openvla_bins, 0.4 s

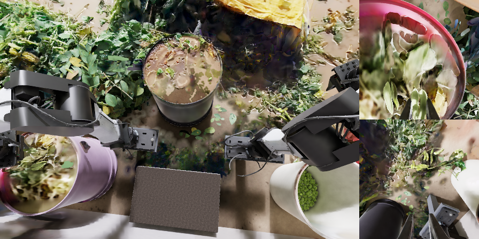R 449 -80 571, 9 20 98, 35 91 -22, 22. L -465 96 587, -8 26 96, -21 -95 24, 20. Camera 923, -5 -23 -97

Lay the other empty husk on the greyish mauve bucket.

95 99 136 130 122 112 61 129 129 136 128 129 128 45
